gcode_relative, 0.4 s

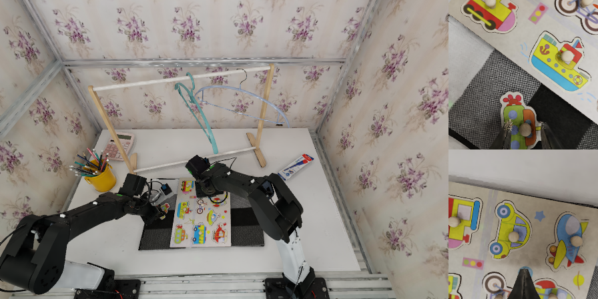R 348 -10 47, 35 8 -93, 18 -98 -2, 0. L 270 175 35, 30 -39 -87, -79 -61 0, 32. Camera -134 -65 875, 65 -1 -76, -1 -100 1

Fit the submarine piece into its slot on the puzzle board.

T1 G91 G1 X0.3 Y0.5 Z-5.1 A-0.6 B0.4 C0.0 S0.0
T2 G91 G1 X-1.1 Y-0.1 Z-4.7 A0.4 B0.5 C0.0 S32.5
